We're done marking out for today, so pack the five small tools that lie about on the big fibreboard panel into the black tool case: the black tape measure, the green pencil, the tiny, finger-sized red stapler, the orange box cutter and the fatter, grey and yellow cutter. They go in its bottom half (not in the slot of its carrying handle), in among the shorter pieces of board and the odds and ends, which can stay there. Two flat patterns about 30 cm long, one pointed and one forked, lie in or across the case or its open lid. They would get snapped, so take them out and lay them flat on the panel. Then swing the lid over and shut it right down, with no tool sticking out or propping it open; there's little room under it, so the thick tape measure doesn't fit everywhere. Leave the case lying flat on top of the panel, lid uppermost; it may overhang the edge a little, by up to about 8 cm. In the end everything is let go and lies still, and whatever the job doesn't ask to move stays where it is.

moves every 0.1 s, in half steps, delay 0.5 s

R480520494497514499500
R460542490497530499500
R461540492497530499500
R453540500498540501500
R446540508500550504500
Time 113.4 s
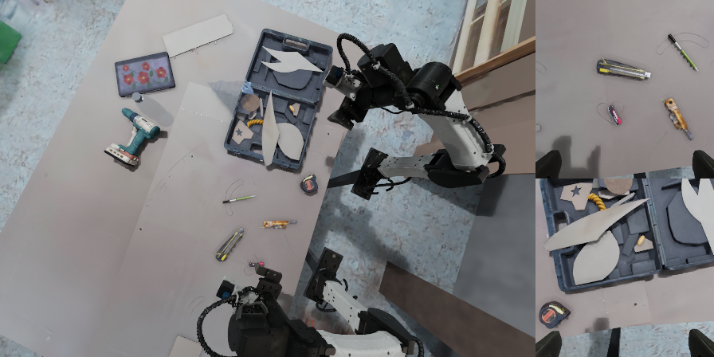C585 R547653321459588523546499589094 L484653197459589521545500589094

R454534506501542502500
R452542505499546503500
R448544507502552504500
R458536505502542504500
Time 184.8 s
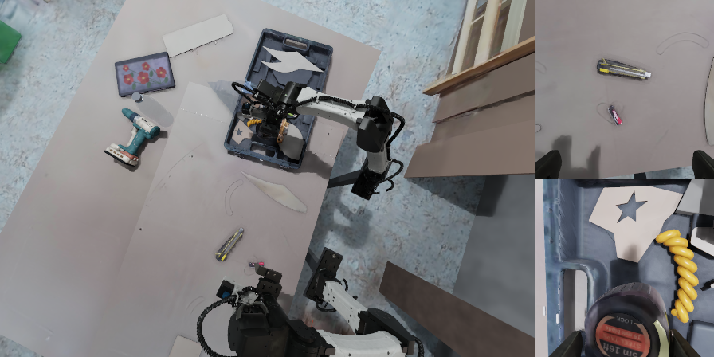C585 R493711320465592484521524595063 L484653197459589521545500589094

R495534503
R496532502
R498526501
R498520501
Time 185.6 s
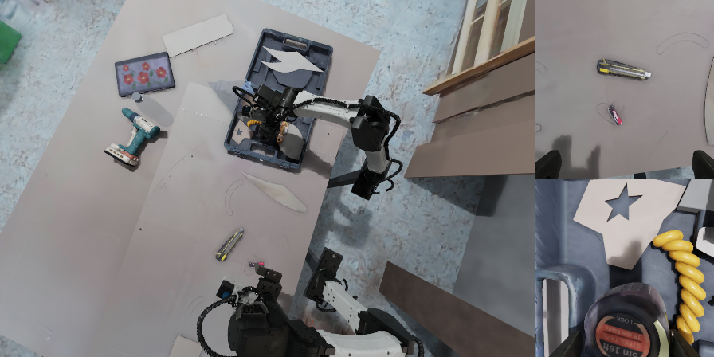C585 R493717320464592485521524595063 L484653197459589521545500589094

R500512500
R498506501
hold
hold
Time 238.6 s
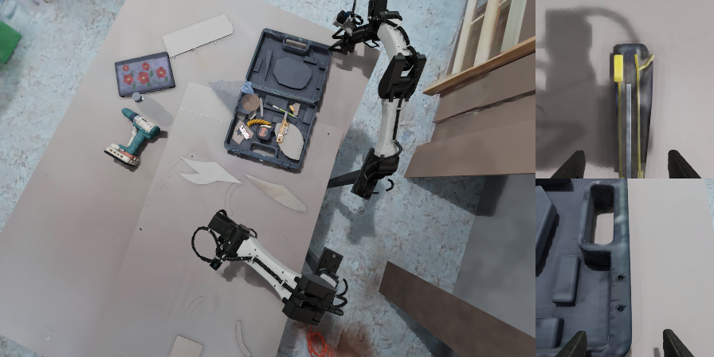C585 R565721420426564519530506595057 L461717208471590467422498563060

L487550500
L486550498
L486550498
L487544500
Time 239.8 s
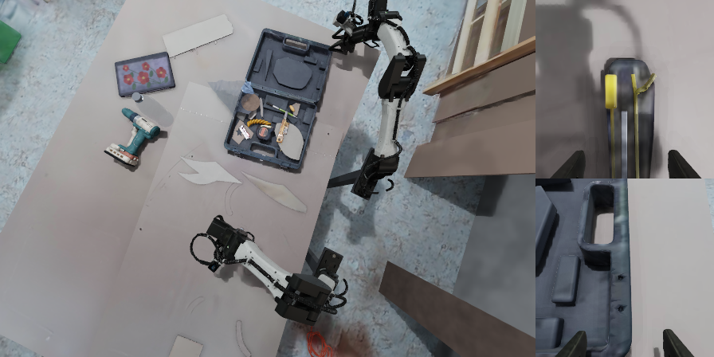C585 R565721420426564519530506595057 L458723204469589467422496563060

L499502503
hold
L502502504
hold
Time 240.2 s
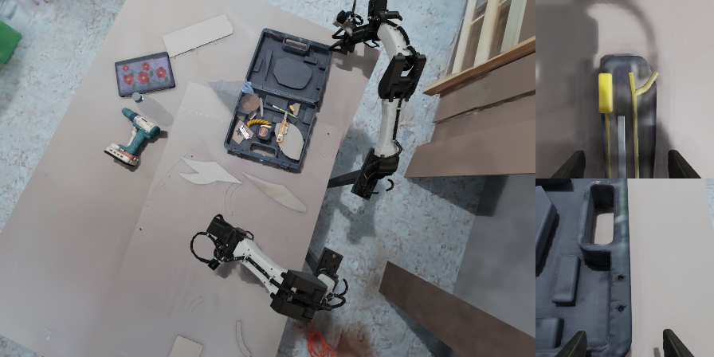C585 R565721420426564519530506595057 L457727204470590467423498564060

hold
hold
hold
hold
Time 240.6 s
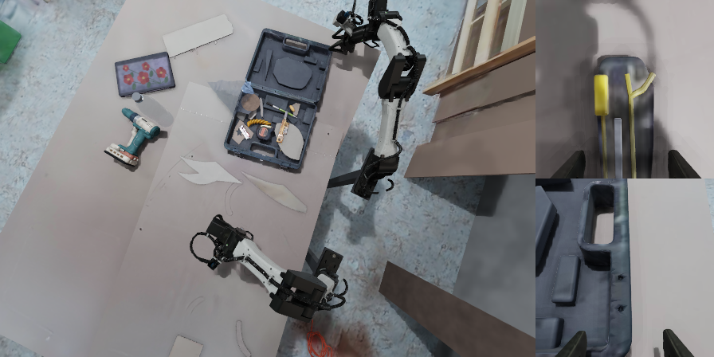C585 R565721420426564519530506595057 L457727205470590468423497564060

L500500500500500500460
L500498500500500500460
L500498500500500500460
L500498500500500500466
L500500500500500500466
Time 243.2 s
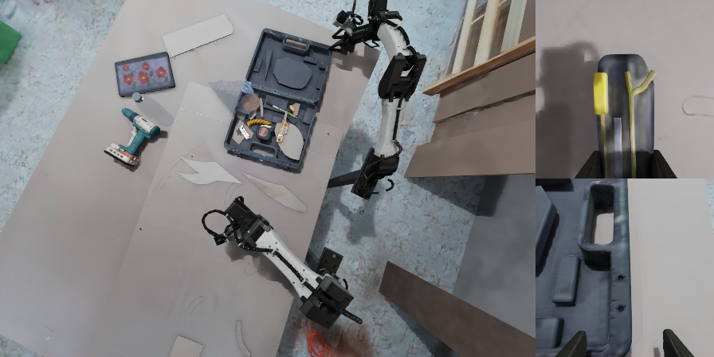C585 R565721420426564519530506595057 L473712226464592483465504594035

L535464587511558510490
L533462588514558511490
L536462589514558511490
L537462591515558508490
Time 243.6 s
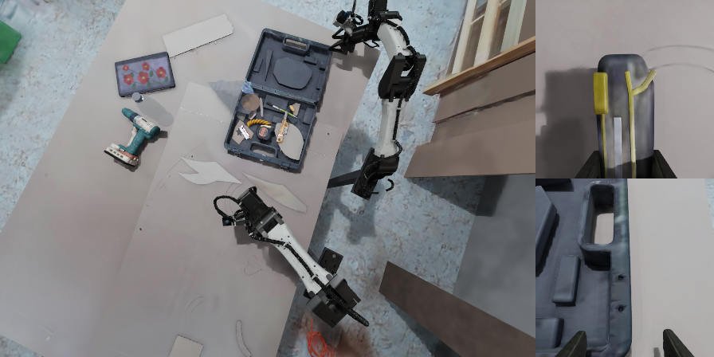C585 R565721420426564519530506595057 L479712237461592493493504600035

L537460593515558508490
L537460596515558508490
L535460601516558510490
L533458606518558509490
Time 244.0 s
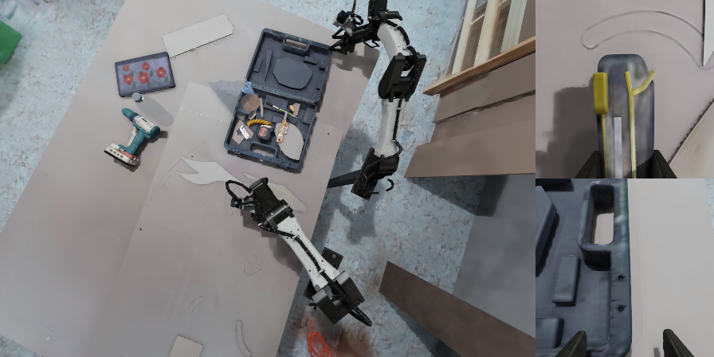C585 R565721420426564519530506595057 L486712248462592504520504598035

L531460612518558509490
L532464613517560507490
L535468612516560506490
L539468610516560506490
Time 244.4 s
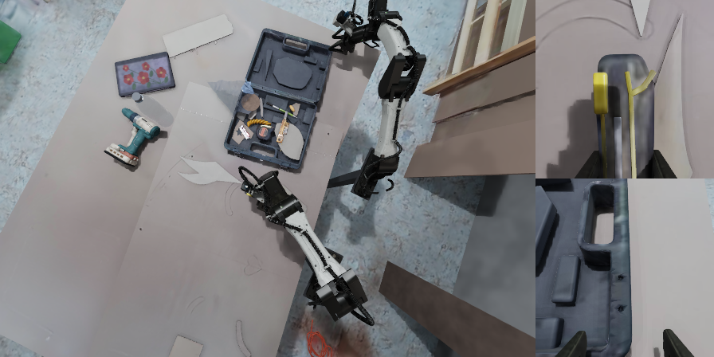C585 R565721420426564519530506595057 L494712258466593514546503588035

L541466609518560505490
L542466611518560505490
L543464610517562503490
L545466609517562503490
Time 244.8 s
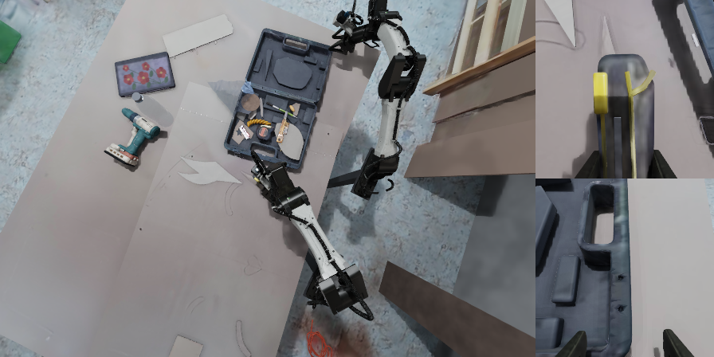C585 R565721420426564519530506595057 L499711268471593523566502575035

L550468605514562502490
L555470598512562501490
L557472592509562500490
L559474587508562498490
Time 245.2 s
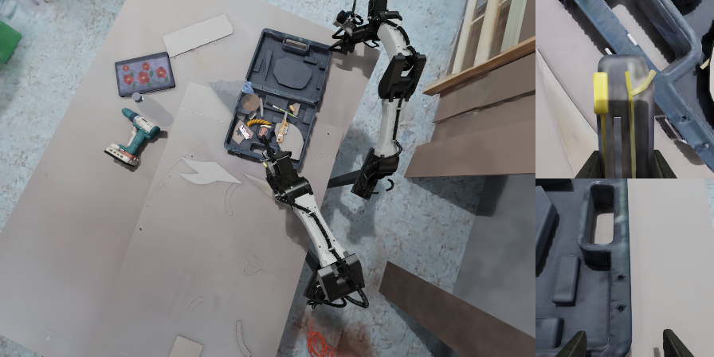C585 R565721420426564519530506595057 L506711282480593532586501551035

L562476584506562499490
L563480581506562499490
L566486577505564497490
L565492571505560497490
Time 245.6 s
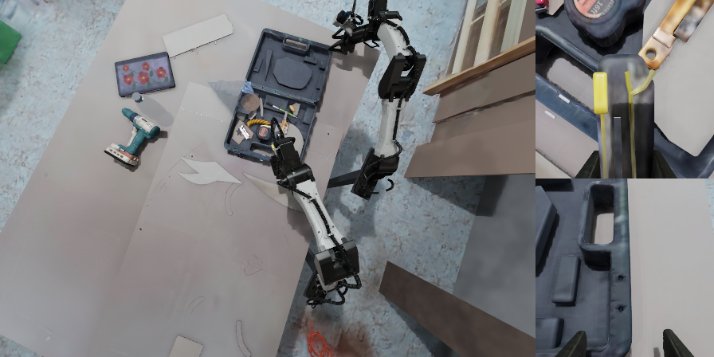C585 R565721420426564519530506595057 L512710296490591539597500525035

L553492550505548496490
L543504530503536496490
L535510519503526496490
L529512519505520496490
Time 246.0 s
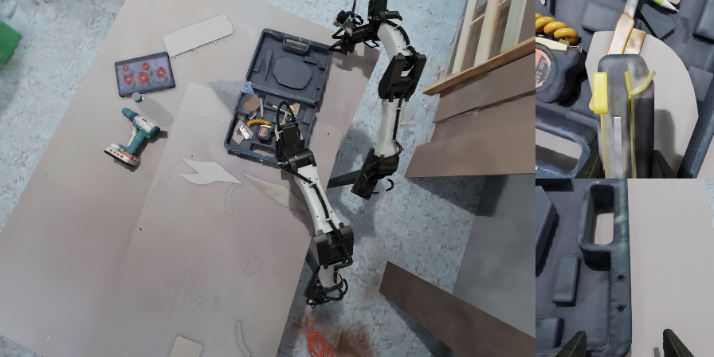C585 R565721420426564519530506595057 L518710309500591541600501498035

L527510525506516495490
L525502526509514496490
L524494528512512497490
L523488529514512496490
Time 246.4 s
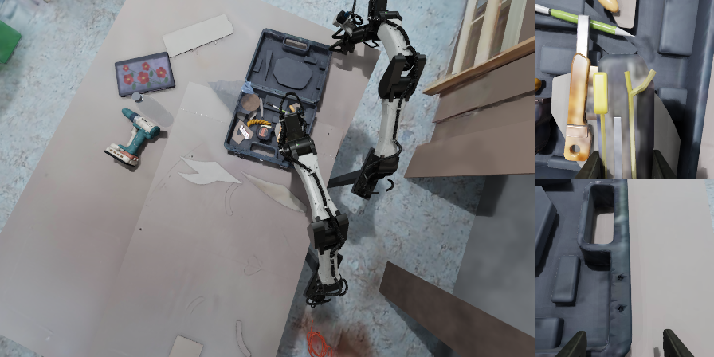C585 R565721420426564519530506595057 L523714314508592539598500480035

L522492532514512496490
L520496533514512496490
L520498533514510498490
L520494533514510498490
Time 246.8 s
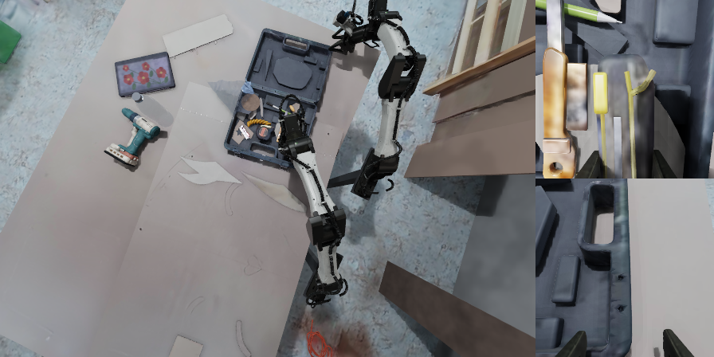C585 R565721420426564519530506595057 L524719313510593536597499476035

L518494529512508497490
L517494527512508497490
L518494525510508498490
L518494525510506498490
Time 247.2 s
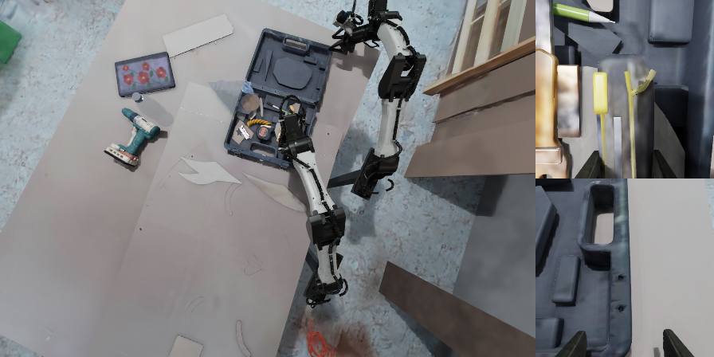C585 R565721420426564519530506595057 L525720314511592536597499474035

L518494525510506498490
L517492521509506496490
L512492516507504497490
L505492511505502497490
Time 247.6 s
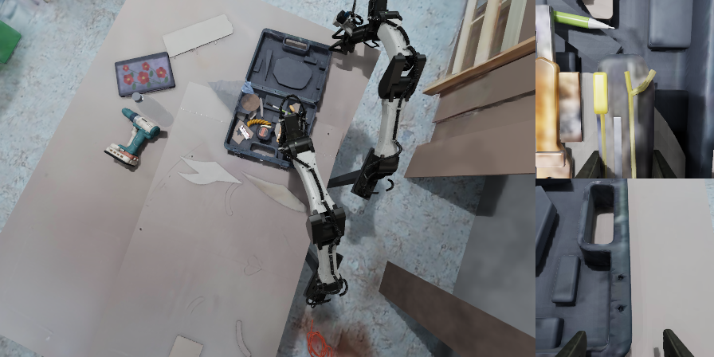C585 R565721420426564519530506595057 L525720315511592537596499474035

L499492507
L497490504
L495490504
L497492504
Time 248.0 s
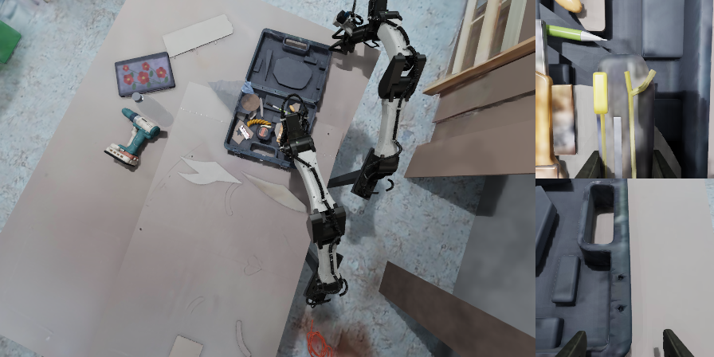C585 R565721420426564519530506595057 L527720317513591539596498471035

L497492504
L496494502
L496494502
L497496499
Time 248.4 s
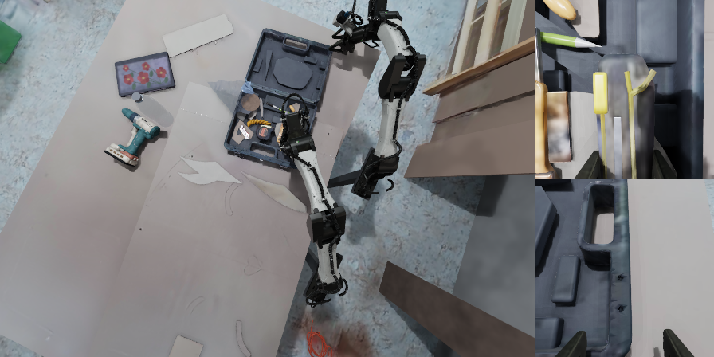C585 R565721420426564519530506595057 L527720317514591540596498471035

L498494501
L497496499
L497496499
L497496499
L497496499
L497496499
L499496498
L500496500
hold
L500496500501500502514
L500496500501500502510
L499496498501500502509
L498498496
L500498496
L499500494
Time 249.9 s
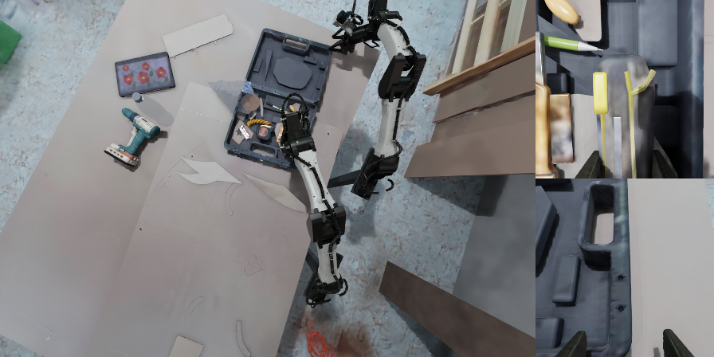C585 R565721420426564519530506595057 L527720318514590540596498471036

L499500494
L499500494
L497468493
L494436492
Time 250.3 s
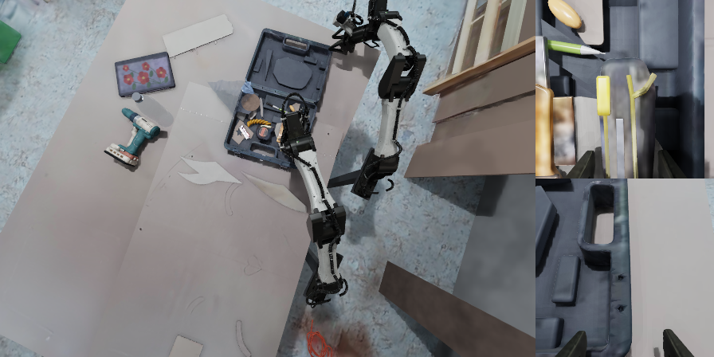C585 R565721420426564519530506595057 L527720318514590541596499471045

L493424490502500499500
L476428472510500498500
L455448448514500493500
L438470434518500491500
L426482447527500492500
L431490457531504492500
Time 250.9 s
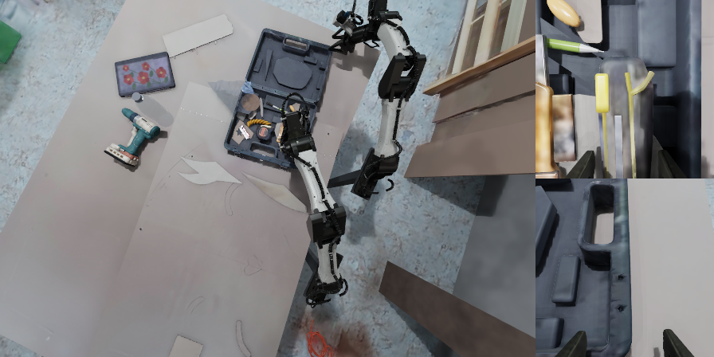C585 R565721420426564519530506595057 L527716319514590542596499470045

L441492464534508493500
L465486486529508495500
L465480486531508494500
L459478479532508493500
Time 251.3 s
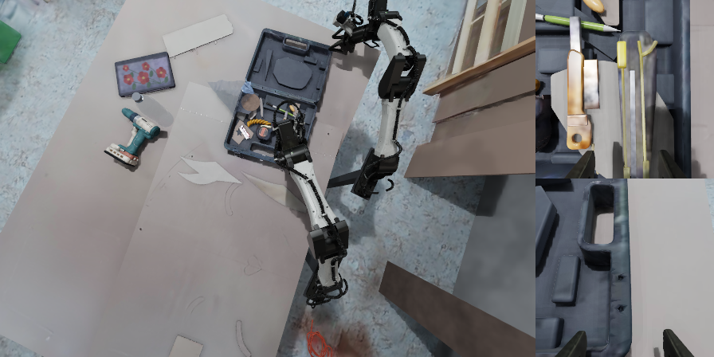C585 R565721420426564519530506595057 L518710307515587547596498473045

L452482463533510491500
L458484473528508493500
L456484472529506495500
L459484469531508494500
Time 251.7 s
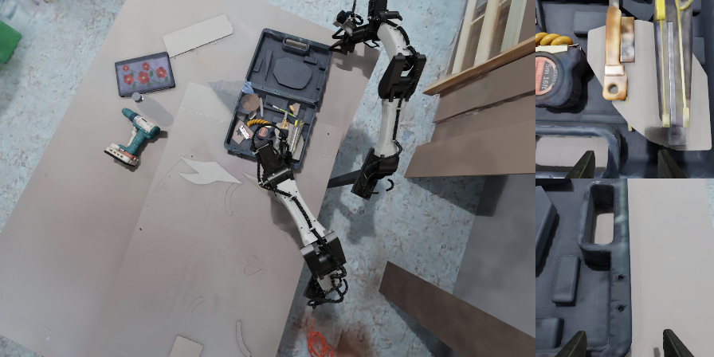C585 R565721420426564519530506595057 L508711300517581556597498474045

L456484459531510492500
L462482472528508493500
L467508482526508494500
L482536495524510495500
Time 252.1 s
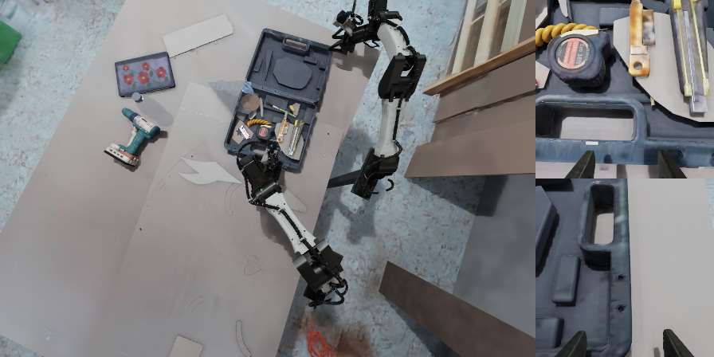C585 R565721420426564519530506595057 L499711292519574565597498474045

L492548502522510494500
R480516505 L500558513514508491500
R462528509 L503566521506506490500
R451538510 L511566523502506490500
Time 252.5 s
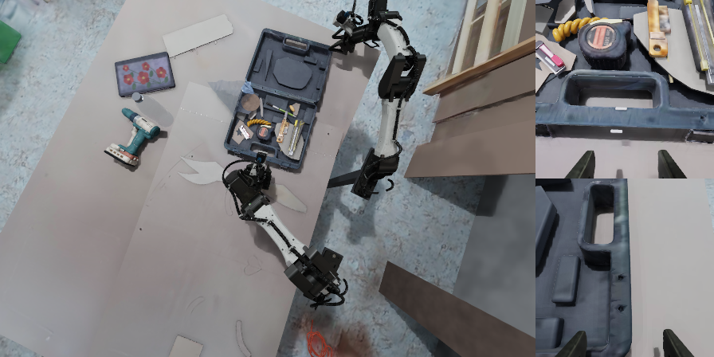C585 R565721420426564519530506595057 L490710285520566573597499475045

R454538511 L512554516500504491500
R459546511 L515542517500504491500
R468550513 L518536518499504489500
R475548516 L519538517497502488500
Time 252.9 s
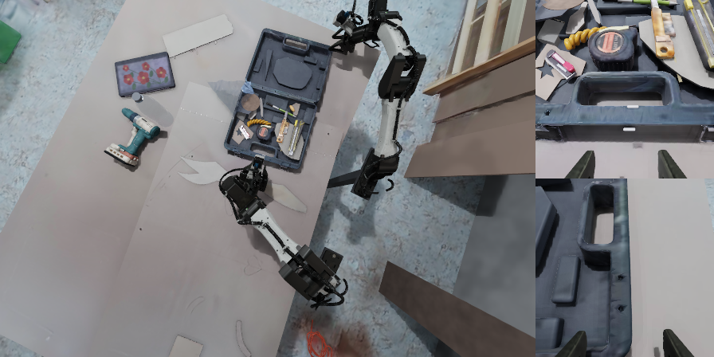C585 R565721420426564520531507595057 L489713287521559578596503472045

R475544516 L517540516496502486500
R475540516 L513540514496502486500
R475534518505500497500 L510540513496500486500
R475530518507500497500 L510538515497500488500
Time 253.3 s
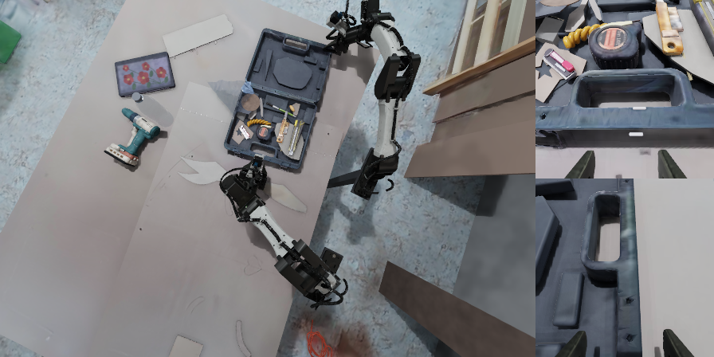C585 R558723420425563518529508595057 L489715289521558579596505471045

R478530519507500497500 L510534517497500488500
R480528518507500497500 L510534515497500488500
R484528517505500497500 L509534514497500488500
R487526515505500497500 L505534511497500488500
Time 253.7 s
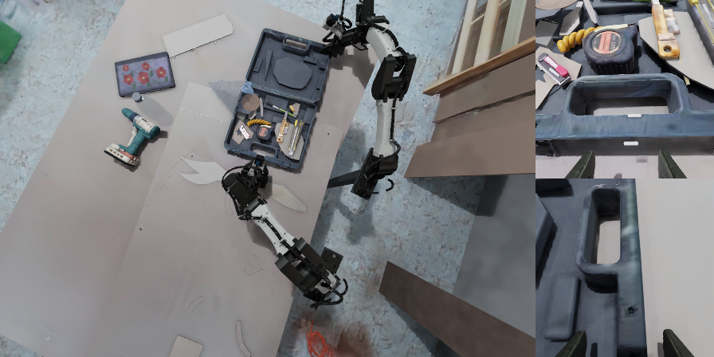C585 R556727420425563517530509595057 L490716290522558578595504470045

R489522514505500497500 L505532511496500491500
R491520513507500497500 L505532511496500491500
R491520513507500497500 L505534511495500489500
R491520513505500497500 L504528509496500491500
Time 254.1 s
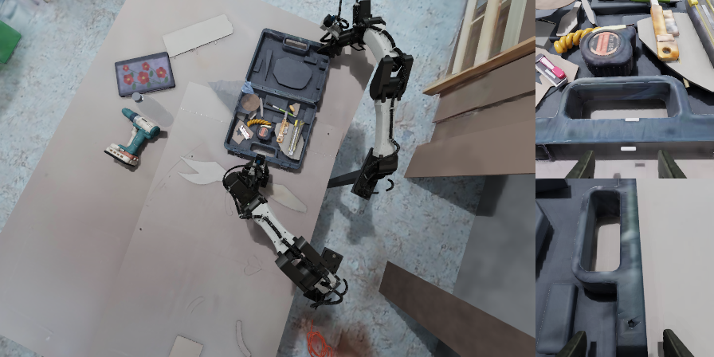C585 R554728420424563518529509595057 L491717290523558578595503470045

R492520511 L503514505499500494500
R494516507
R499510503 L499494503
R502508499 L501494502
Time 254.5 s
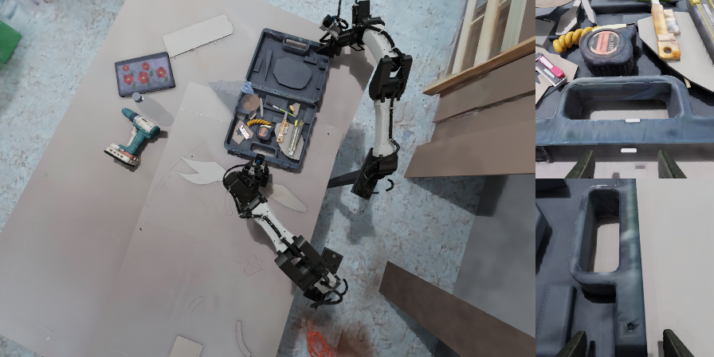C585 R553728421424563518529508595057 L491718291523558578595502470045

R504508498
R504508498
R503508496
R504508498
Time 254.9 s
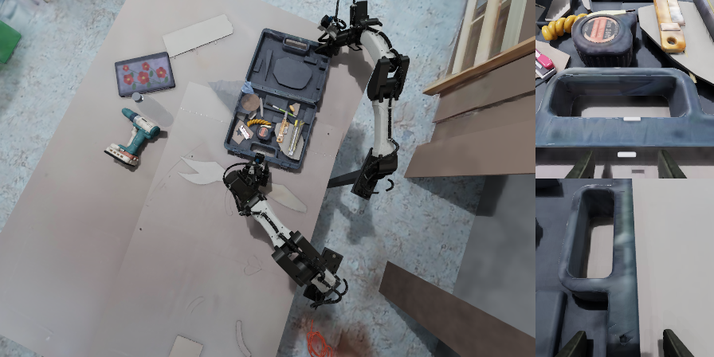C585 R552729422425563519529506595057 L491721291525559577596498471045

R504508498
R504508498
R504508498
R504508498
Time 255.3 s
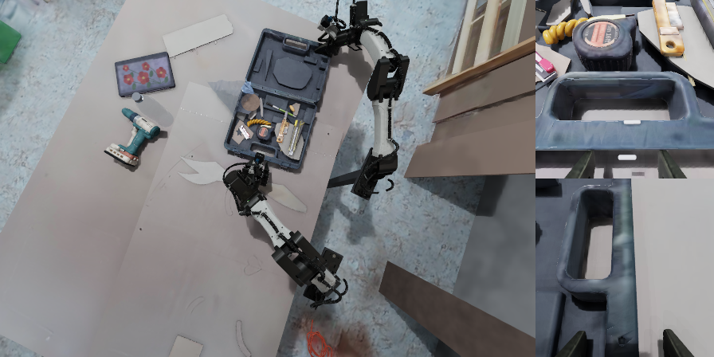C585 R552729423425563519529506595057 L491721292525558578595499470045

R503506496
R503506496
R503508496
R503506496
R501506497
R501506497
R501506497499500498460
R501506497499500498460
R502506499499500498463
R505504506503500496483
R508504507505500496484
R505502506505500496484
R505502506505500496484
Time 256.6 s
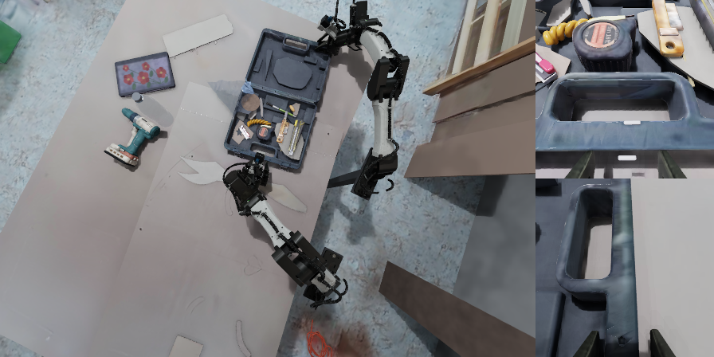C585 R551730421424563518529508595018 L491721292525558578595499470045

R505504506
R505502506
R505502506
R507502506
R507504506
R505502506
R505502506
R505502506
R509468509519502493490
R510432513534502488490
R509400514550500483490
R503366521566498480490
R496330524579494476490 L502498504
R489332532576490482490 L505496506
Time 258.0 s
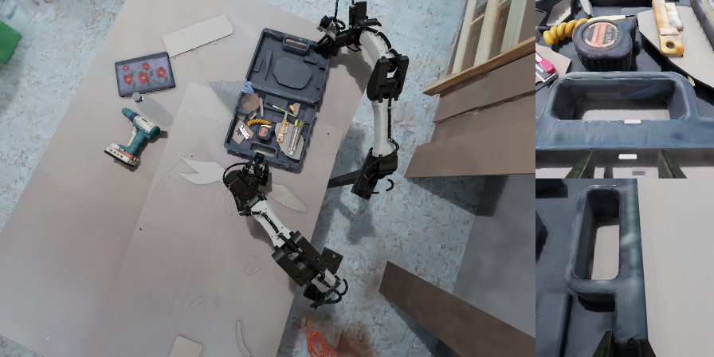C585 R551730421424563518529508595017 L491721292525558578595499470045

R477340540571486486490 L509494509
R471356542563482492490 L510494511
R471364541560482496490 L510494511
R469364541560482496490 L510494511
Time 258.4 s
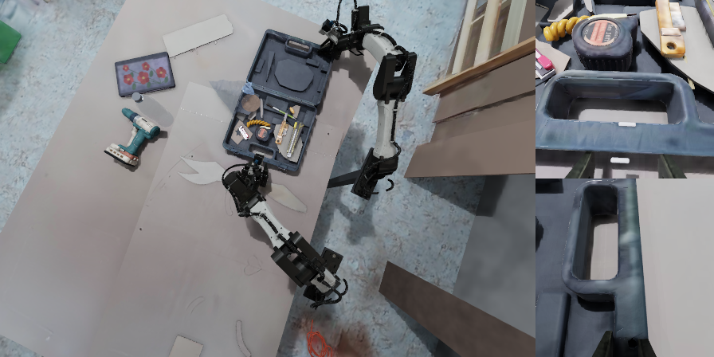C585 R556729417430567525536503593018 L490721290524558577596498472045

R471364541560482496490 L507494510
R470328534573482490490 L507494510
R471340532569482492490 L506494508
R475330516574484489490 L504494509
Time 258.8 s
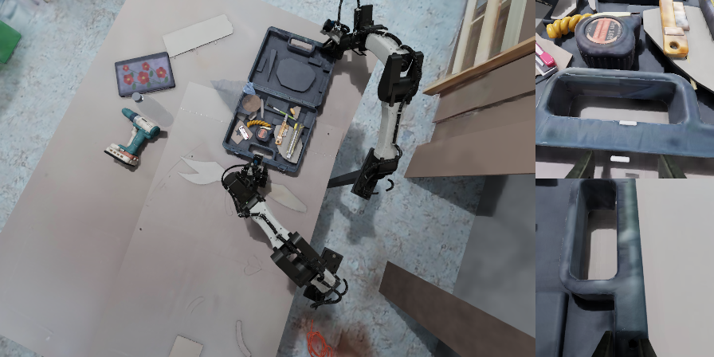C585 R556726417433569529537497593018 L490722290524558577596498472045

R476332500573484490490 L503494505
R476328483574486489490 L500494504
R475328470575486486490 L500494504
R471334458574486487490 L500494504
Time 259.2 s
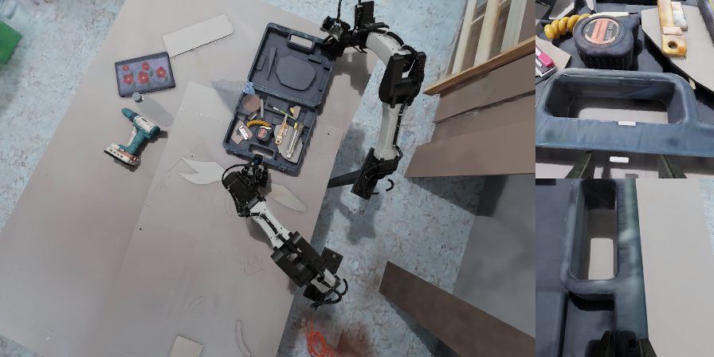C585 R555716418436568537535483592018 L491722291525558577596498471045

R470342450571486486490 L500494504
R467354440569484487490 L500494504
R466362432568484485490 L500494504
R463370422566486486490 L500494504
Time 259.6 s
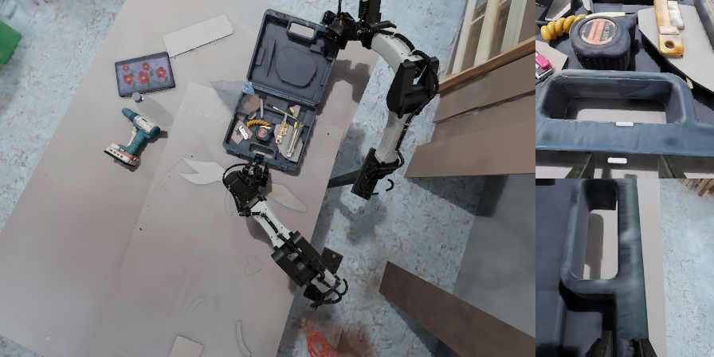C585 R553697416441561553531456584018 L491722291525559577596498471045

R462378416566486486490 L500496504
R463390409564486485490 L500494504
R462400405562488486490 L500494504
R469422420552488489490 L500494504
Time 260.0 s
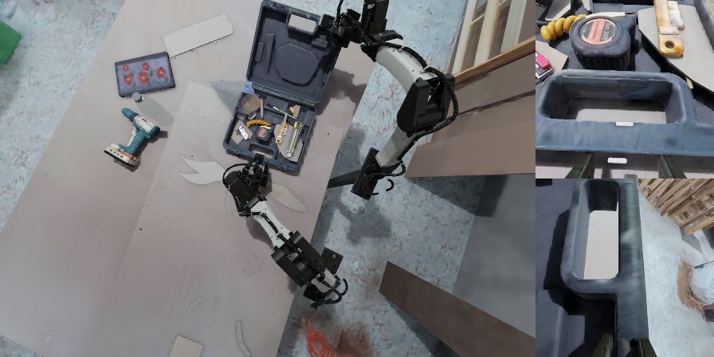C585 R550678407445548569524431568018 L491722291525559577596498471045

R473442440540488492490 L500494504
R481458460531490494490 L500496504
R485466469524490495490 L500496504
R485468474522490496490 L498494505
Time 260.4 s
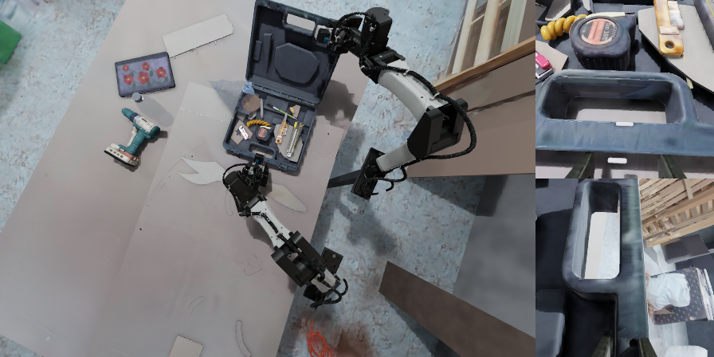C585 R545663393448531579515412545018 L491722291525559577596498471045

R486472476521490497490 L500496504
R487472477519490498490 L500494504
R487472477519490498490 L500496504
R487474477519490498490 L500494504
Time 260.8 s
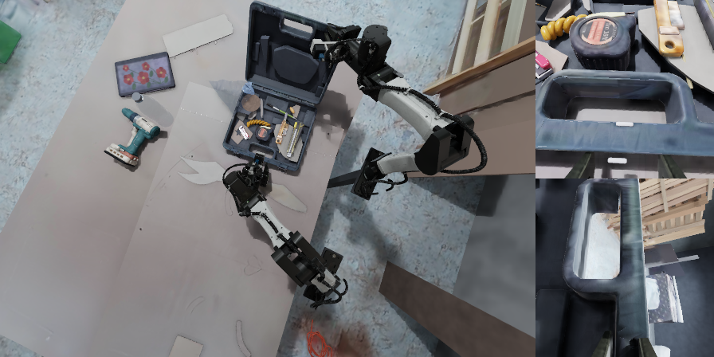C585 R543658385448523583511406533018 L491722291525559577596498471045

R489474481517490499490 L500494504
R491478486514490498490 L500494504
R491480491513490498490 L500494504
R492480493513490498490 L500494504
